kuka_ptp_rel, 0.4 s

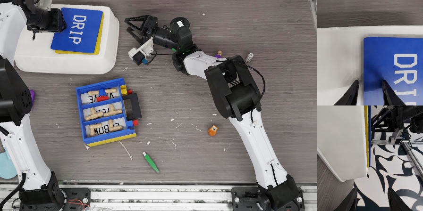R joints 28 156 106 49 -41 -91, 536 96 86, 37 93 1, -3 0 100, 48. L joints 6 131 117 -53 10 9, 536 332 93, 40 -13 -91, -10 -99 10, 40. Camera -8 -7 851, 33 1 -94, 0 -100 -2

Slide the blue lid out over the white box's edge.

R: PTP_REL {A1 0.00, A2 0.00, A3 0.00, A4 0.00, A5 0.00, A6 0.09}
R: GRIP(46.8)
L: PTP_REL {A1 -4.76, A2 -2.33, A3 -3.81, A4 2.71, A5 -2.29, A6 -5.08}
L: GRIP(40.1)
